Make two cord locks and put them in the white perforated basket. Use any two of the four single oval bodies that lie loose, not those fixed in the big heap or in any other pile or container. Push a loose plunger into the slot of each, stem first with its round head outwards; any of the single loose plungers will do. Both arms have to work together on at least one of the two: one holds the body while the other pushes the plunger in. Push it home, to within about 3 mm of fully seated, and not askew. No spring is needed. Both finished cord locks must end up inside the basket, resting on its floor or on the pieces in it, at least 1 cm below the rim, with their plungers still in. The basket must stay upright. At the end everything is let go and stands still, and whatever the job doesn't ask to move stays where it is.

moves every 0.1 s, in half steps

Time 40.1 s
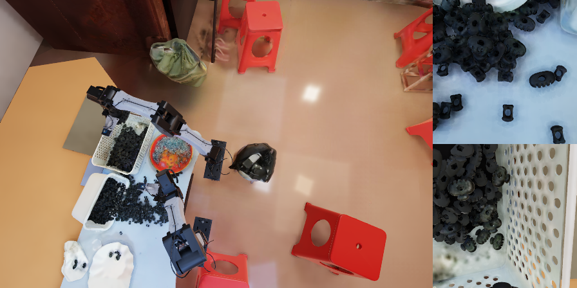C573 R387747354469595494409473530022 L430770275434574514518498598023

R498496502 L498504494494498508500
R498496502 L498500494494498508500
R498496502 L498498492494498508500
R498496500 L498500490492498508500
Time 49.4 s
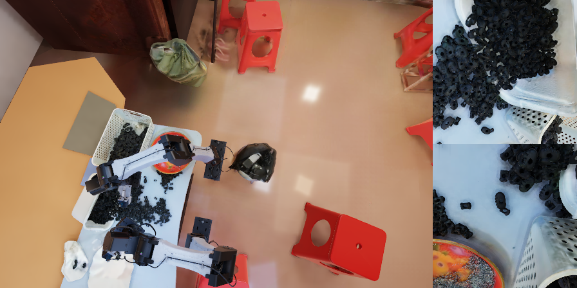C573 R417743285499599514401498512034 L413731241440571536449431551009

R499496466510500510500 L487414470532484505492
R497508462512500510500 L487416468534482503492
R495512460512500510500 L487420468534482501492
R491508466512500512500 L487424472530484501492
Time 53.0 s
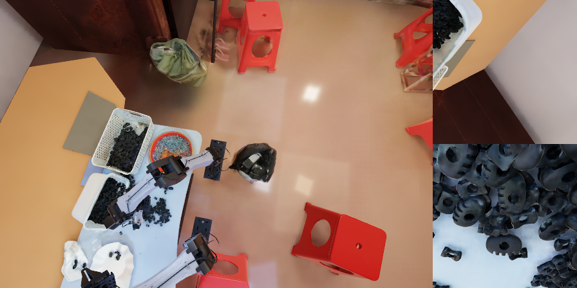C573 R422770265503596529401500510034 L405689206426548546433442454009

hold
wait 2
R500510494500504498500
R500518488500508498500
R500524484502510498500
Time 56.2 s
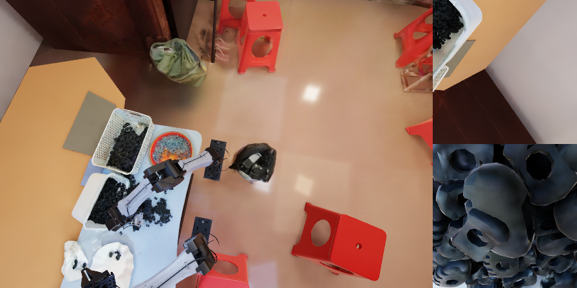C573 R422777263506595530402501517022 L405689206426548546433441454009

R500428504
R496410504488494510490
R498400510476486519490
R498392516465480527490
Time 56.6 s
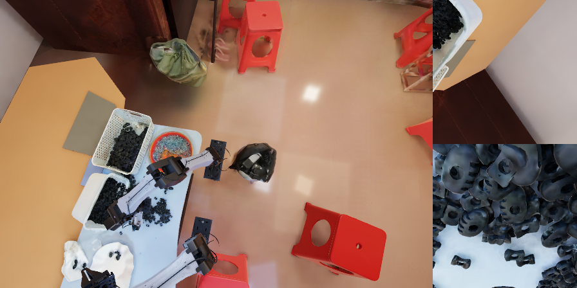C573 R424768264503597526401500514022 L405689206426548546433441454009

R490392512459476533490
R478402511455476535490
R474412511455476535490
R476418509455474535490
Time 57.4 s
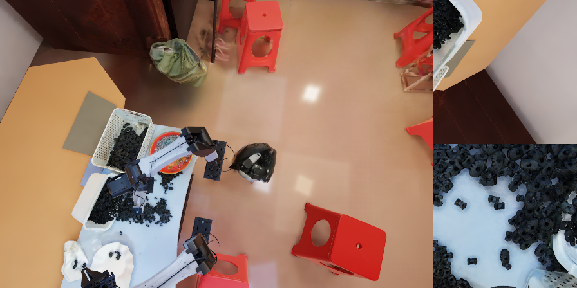C573 R425744273477596485403476499022 L405689206426548546433441454009

R482406508453470539490
R484406506453468539490
R486404506453468539490
R488408504457470539490 L509498530502510500492
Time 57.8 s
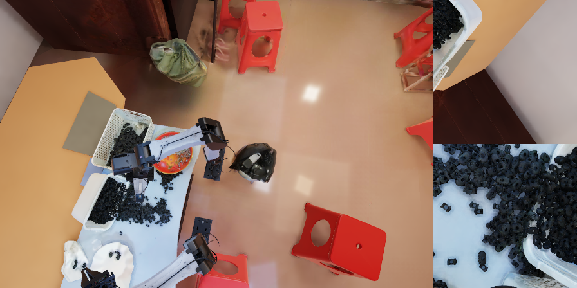C573 R424733278467587462407463495022 L405689206426548546433441454009

R490410502459470537490 L520496560502522500492
R492420498465474533490 L526496571502526500492
R494420500465474533490 L532492583500532502492
R496420502465474533490 L538490587500534504492
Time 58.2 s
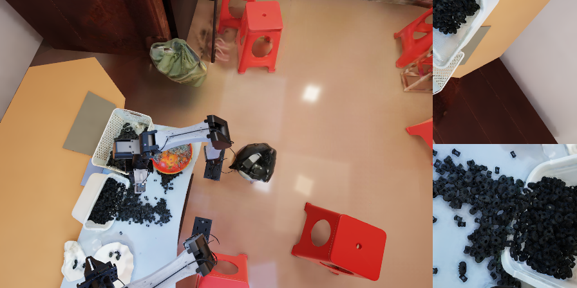C573 R424726279463577448412454494022 L406690214432549555428443461009

R498422502469478533490 L538488581500532504492
R498418502467478535490 L540488583500532504492
R500414502467476535490 L540488585500534504492
R500418504469478533490 L538488581500532504492
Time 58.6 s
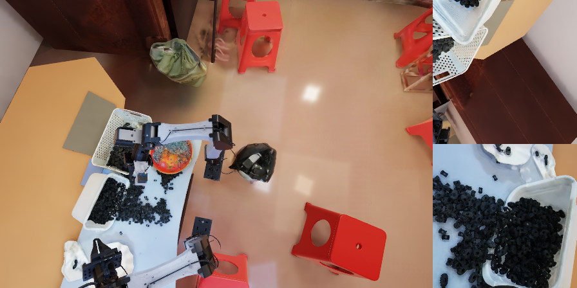C573 R423718282461563433417444495022 L411689229445548568421444476009

R502414502469478535490 L540488581500532506492
R502406500467476537490 L540488583500532506492
R500406500469478537490 L538488577500530506492
R500398496467478539490 L538492577502530504492
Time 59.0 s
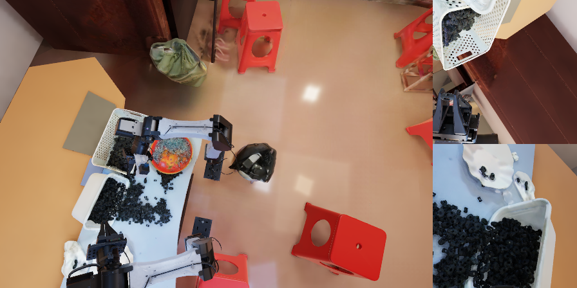C573 R423711284462549422423436498022 L416688242457547577419443490009

R500398490467478539490 L536494577502530504492
R498404492469480535490 L532494573502528504492
R495410480469480537490 L530496575502528504492
R491416472469480535490 L526498571502526504492
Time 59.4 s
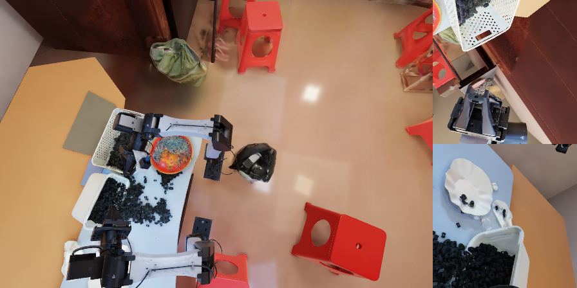C573 R423703282463535414430429501022 L420687253469546583418442502009

R491426468471482533490 L524500567502526502492
R495442478477486525490 L511504544502516502492
R502454484484490518490 L505508536502512500492
R504458492490494516490 L503508534500512502492
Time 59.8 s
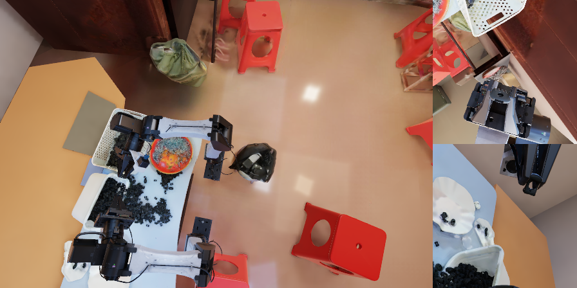C573 R421697279465522409436423506022 L424687263480545587420441512009

R506466494494496512490 L505508536500512500492
R508472496496496510490 L501510532500510500492
R510474496496496510490 L499508524500508502492
R508476498498498510490 L499506522500506502492
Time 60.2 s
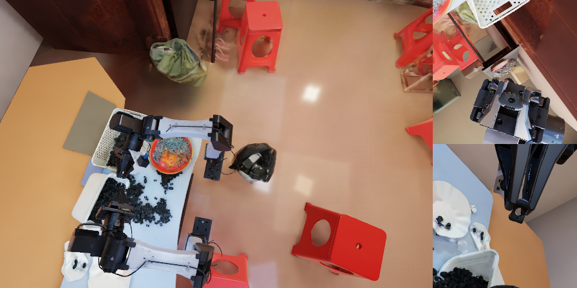C573 R421695279466519408438421506022 L425688268486545588421442517009

R506482498498498508490 L499508520500506502492
R504490500 L501508520500506502492
L499508520500506502492
L498508516
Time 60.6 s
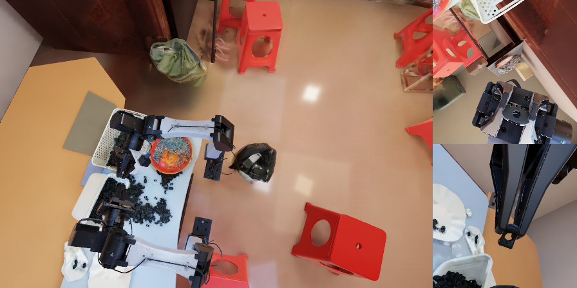C573 R422693279466518408441420506022 L426688271489545589422441520009

L496508510
L496508504
L496508502
L496508502
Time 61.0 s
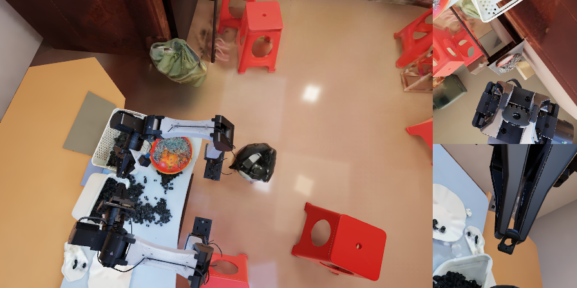C573 R422693279466518408441420506022 L426688271490544589422441520009

L496508502
L496506502
L498504502
hold
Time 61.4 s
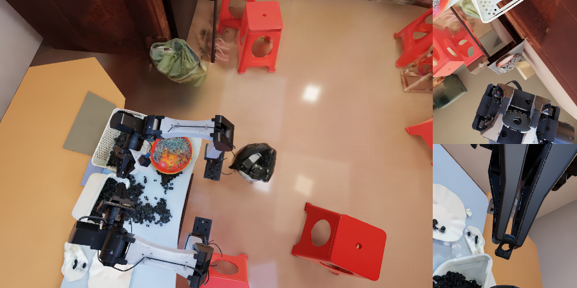C573 R422693279466518408441420506022 L426689272490544589422441520009

hold
hold
hold
hold
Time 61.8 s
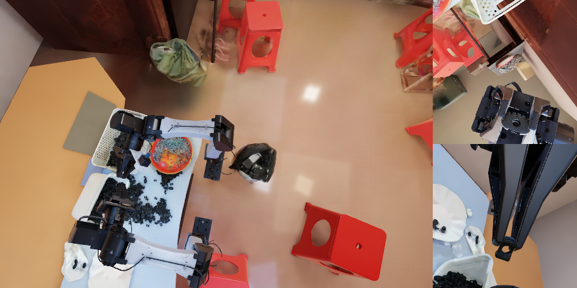C573 R422693278466518408440420506022 L425689272490545589422441520009

hold
R498502500500502496490 L502498502498496500492
R498502500498502492490 L502498506494492500492
R498502500496504488490 L504498510492490500492
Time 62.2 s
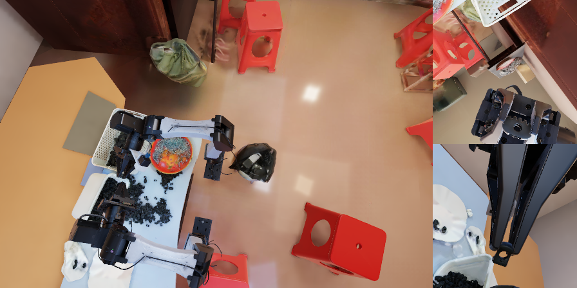C573 R422693278466518408440421507022 L426690273489547588421442521009

R498502500496504486490 L502496510492486502492
R498502500496504488490 L500494504494488504492
R498502500498502492490 L496494498496490502492
L494494496498494502492
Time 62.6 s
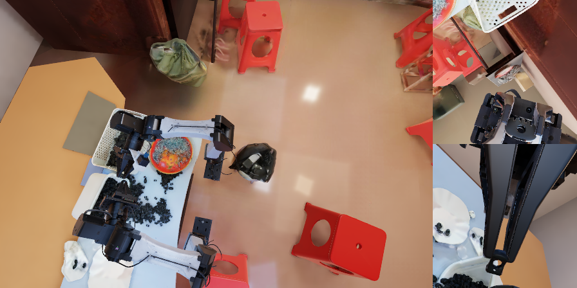C573 R422693278466518408436424509022 L426690274485549586420443519009

L496494496
L498494498
L498494498
L500492498
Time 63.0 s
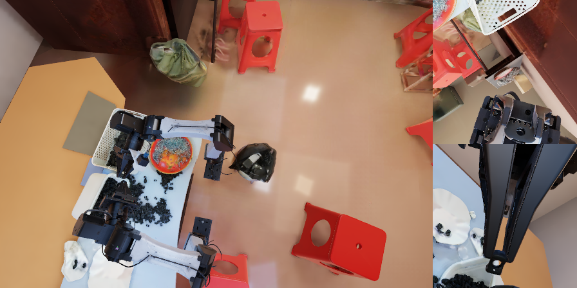C573 R422693278466518408435424509022 L426690274484550585420443519009

L500492498
L500492498
L500492498
L500492500
L500494500
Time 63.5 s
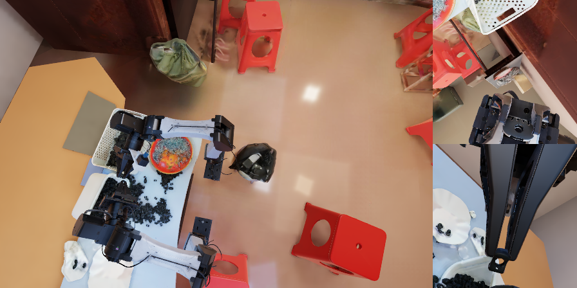C573 R422693279466518408435424509022 L426690274484550585420442519009

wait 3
L500500502
L500502506
L498504508
L496506508
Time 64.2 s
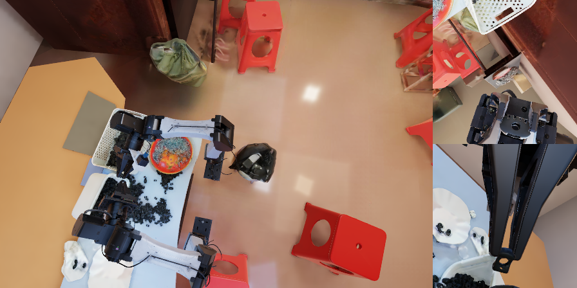C573 R422693279466518408435425509022 L426689274484549586421442518009

L494508510
L494512510
L494512508
L496514506
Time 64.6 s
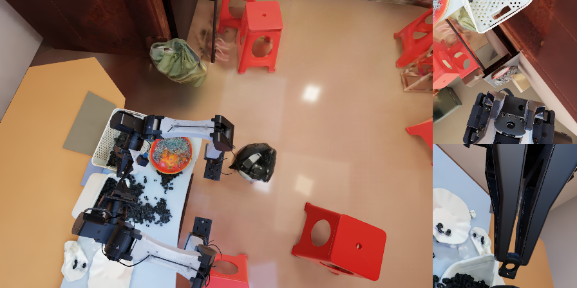C573 R422693279466518408435425509022 L425688275483548586422441518009

L496516506
L496516504
L498516504
L498516502
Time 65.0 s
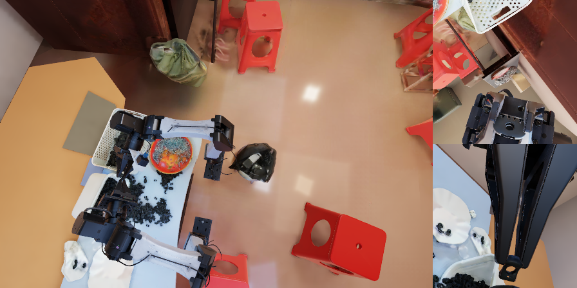C573 R422693279466518408435425509022 L425689275483549586421441518009

L498514502
L498510502
L498506502
L498504502
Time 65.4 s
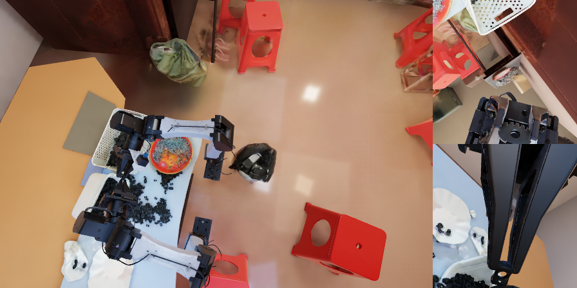C573 R422693279466518408435425509022 L425690276484549585421442518009

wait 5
L498498504
L496494510
L494492510504502500492
R504498500 L492488506508504500492
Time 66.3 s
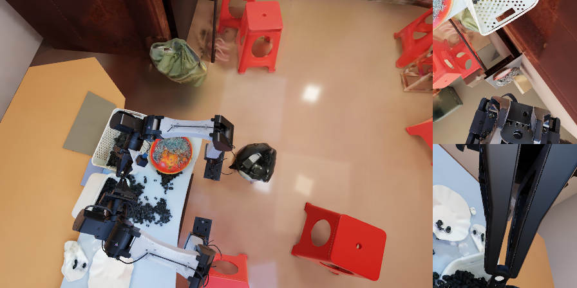C573 R421694279465519408435425509022 L425691277484550585420443519009

R506496498 L488482504516510500492
R506494498 L484476500524516497492
R506494496 L486472502528518497492
R508496496 L486470500528518501492
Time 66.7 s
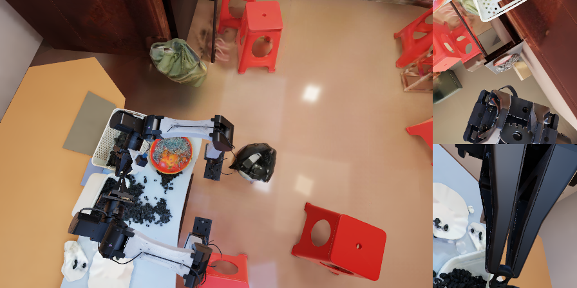C573 R420694279464519409436424509022 L424691277492543590417447518009

R510498496494498486490 L486474500522514505492
R512500496489500474490 L488478502518512510492
R514502496485504462490 L490484504514508512492
R516504496483504454490 L490490506512506514492
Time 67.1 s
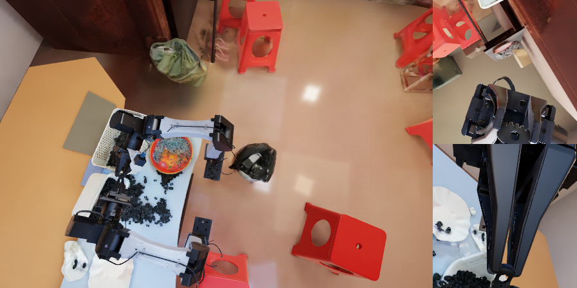C573 R420694279464519409431429513022 L423690277497538592417448518009

R516502494483504456490 L494496506510504514492
R516498494485504460490 L496498504508502514492
R516494492485502466490 L498500502504500514492
R514492492489500476490 L496498500504500510492
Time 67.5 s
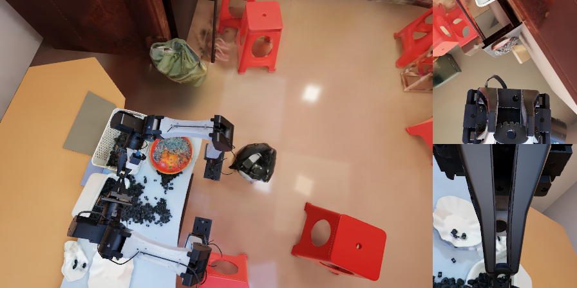C573 R421695280464520409420443519022 L423691277496535594418445518009

R514490492492498486490 L496496500502500508492
R514488492494498492490 L498496500502500506492
R512488492496498496490 L498496500
R512488492 L498496500
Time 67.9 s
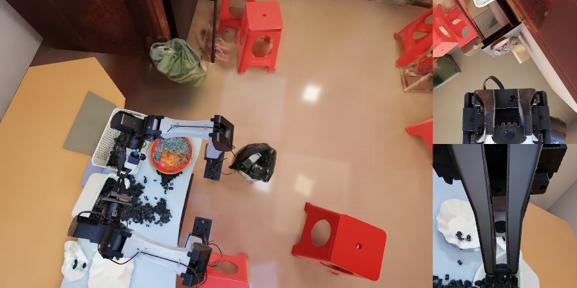C573 R421696280464520409417448521022 L423692277496535594419444517009

R512488492 L498494500
R512488492 L498496500
R512488494 L498496500
R510490494
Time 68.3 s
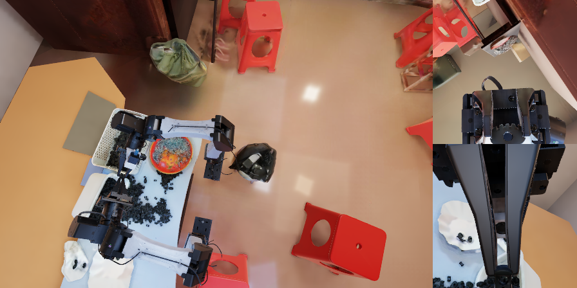C573 R422695279464520409417449522022 L423691277496534594420443517009

R508492494
R506496494 L496502500
R504496496 L496502500
R504498496 L496502500
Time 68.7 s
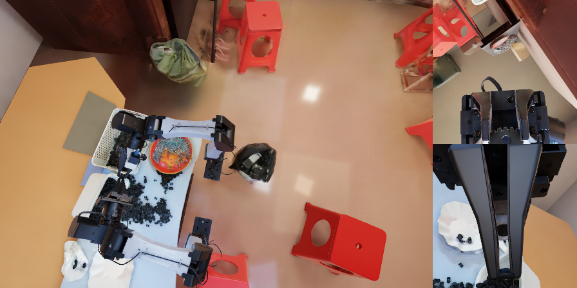C573 R422694279464519409417448521022 L423691277496534594420442517009

R504498496 L496502500
L496502500
L496502500
hold
L502500496
L506500494
L506500494498500500514
L506500496
L504502498
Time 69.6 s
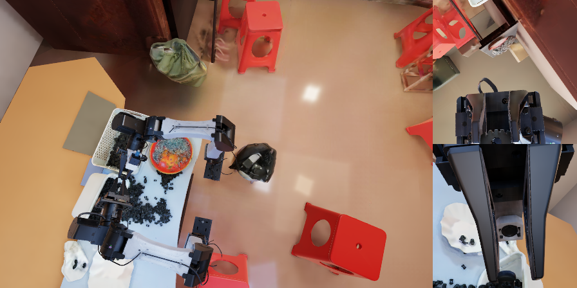C573 R423695278465519408417449521022 L423690277494534594421441516022

R496494504 L510502500498502498489
R496494504 L510502500498502498489
R498496504 L508500500500502498494
R498498504 L504498500
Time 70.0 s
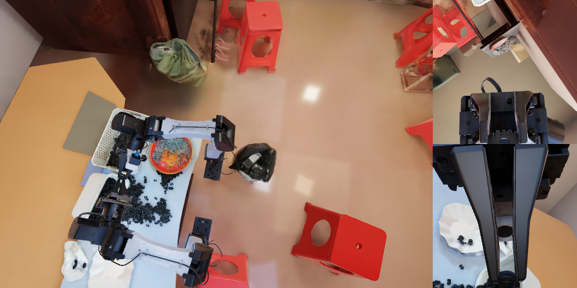C573 R423694278465519408417448520022 L423691276495534594420443517012

R498498504 L504498500
R500498504 L504498500
R500498504 L510490494500500500505
R498498504 L514480488500500500505
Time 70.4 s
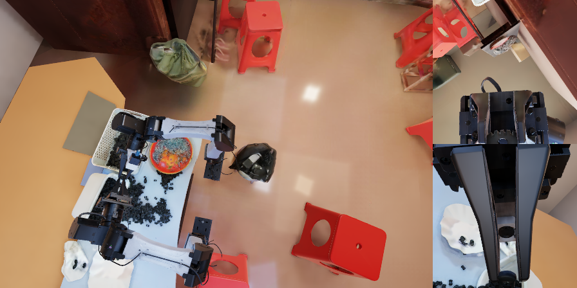C573 R423694278466519408417448520022 L423691276495534594420442517013

R496498504 L522472497
R492498504 L528468507
R490504506 L524474507
R488506506502506500490 L520476507
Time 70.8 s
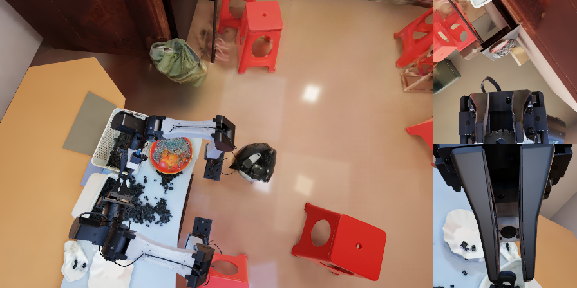C573 R424693278468517407417448519022 L424689276493536593421441517016

R488508506504506500490 L520478505
R488508504504506500490 L520478505504504496500
R488508504504506500490 L520478505504506498500
R490508504504506500490 L520478505506506498500
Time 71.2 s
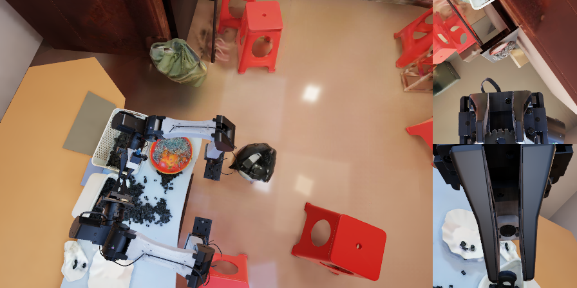C573 R424693278468517407417448519022 L425689277492537593421441517016

R490508504504506500490 L520480503506506496500
R492510504502506498490 L518484504506506496500
R492510504 L510490496
R494508502 L504498494
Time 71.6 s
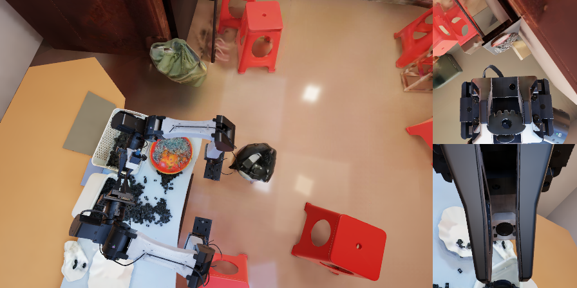C573 R423693278466517408418446520022 L427686278496534594421442518016

R498510502 L502502494
R500510502 L500502494
R500508500 L500504496
R502502500 L498504498
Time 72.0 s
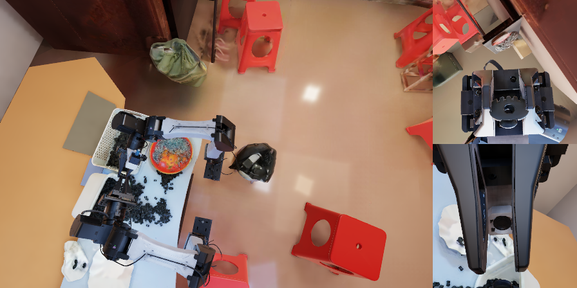C573 R423694278465518408417448521022 L428686278497534594420442518016

L498504498
L498504498
L498504498
L498504498
L496504498
L496504498
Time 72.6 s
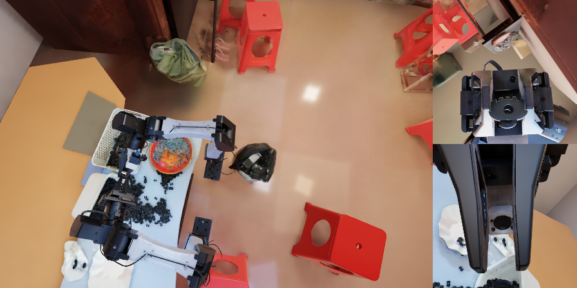C573 R423694278465518408417448521022 L428686278496534594420442518016

L498504500
L498504500
L498504500
L498504500498500500491
L498504500498500500491
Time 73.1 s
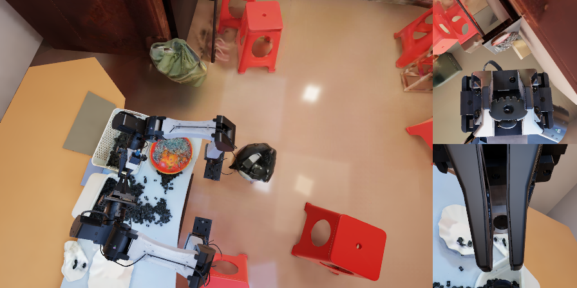C573 R423694278465518408417448521022 L428686278496534594420442518011

L498504500
hold
hold
hold
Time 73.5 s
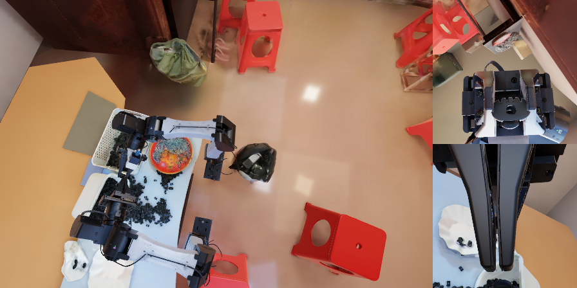C573 R423694278465518408417448521022 L428686278497534594420443518005

L494508504
L490512508
L488518510
L486520512
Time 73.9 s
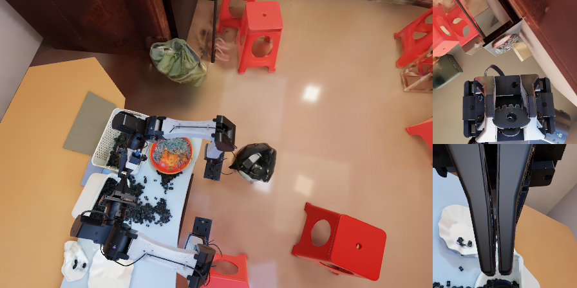C573 R423694278465518408417448521022 L427688278496535594420442518005

L486516512
L488508510
L498494504
L506482498
